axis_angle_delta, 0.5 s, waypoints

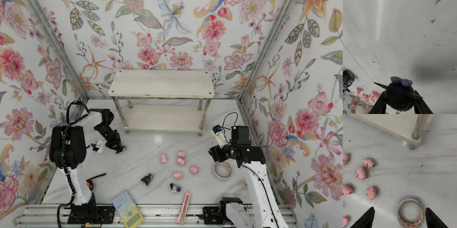R 244 -271 175, 51 23 -83, 42 -91 0, 69. L 318 229 50, -22 -38 -90, 90 29 -34, 38. Camera -125 -57 876, 64 0 -77, 0 -100 0

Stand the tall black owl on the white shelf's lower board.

right position: 0.0 0.0 0.0; rotation: -0.57 0.64 0.52 0.5; gripper: 7.0
left position: -0.4 0.1 2.0; rotation: -0.31 0.70 -0.64 0.6; gripper: 3.3
